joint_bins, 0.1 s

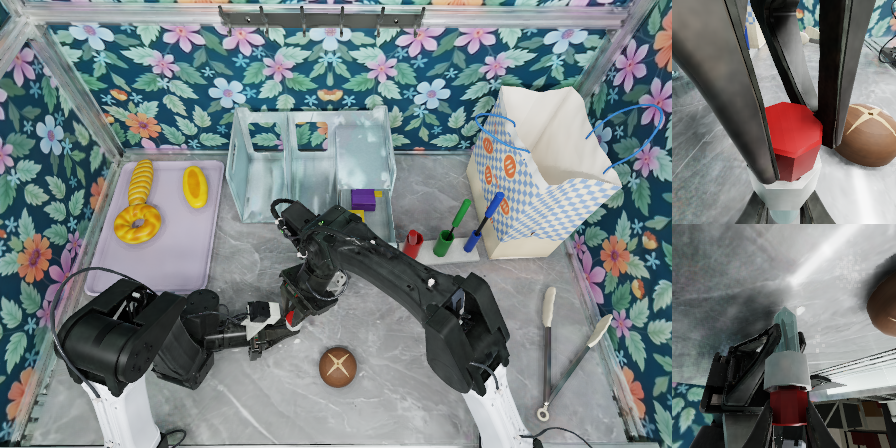R joints 44 127 112 -72 -33 95, 252 70 103, -36 41 -84, -76 -65 1, 23. L joints -17 114 19 74 59 20, 252 76 43, 19 -96 -22, -98 -19 0, 21. Camera -5 -2 853, 53 -1 -85, 0 -100 1

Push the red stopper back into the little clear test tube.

129 128 127 129 128 128 176 128 128 129 128 128 128 29
